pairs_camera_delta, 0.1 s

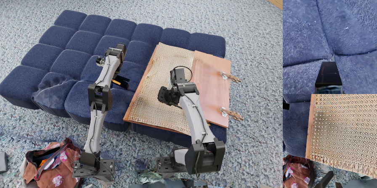R 103 26 872, -33 17 93, 89 38 25, 15. L -193 -115 1076, -37 31 88, 45 -76 46, 22. Camera 963, 1 -53 -85

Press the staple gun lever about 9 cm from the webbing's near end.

R: position x=+0 y=+0 z=+0 grip=+1 | L: position x=+0 y=-3 z=+0 rotation rx=+1.2 ry=+0.6 rz=-0.2 grip=-22
